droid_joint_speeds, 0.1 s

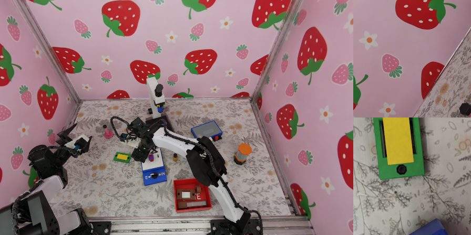R joints 50 126 105 -44 -9 -20, 316 111 73, 13 41 -90, 95 -31 0, 70. L joints 27 70 23 44 48 56, 343 342 214, 93 -36 -3, -24 -54 -81, 81. Camera -141 -67 884, 64 -1 -77, -2 -100 -1

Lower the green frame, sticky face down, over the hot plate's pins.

[0.03, 0.09, 0.08, 0.05, -0.02, -0.04, 0.26, 0.01, -0.01, 0.01, -0.02, 0.01, 0.00, 0.14]
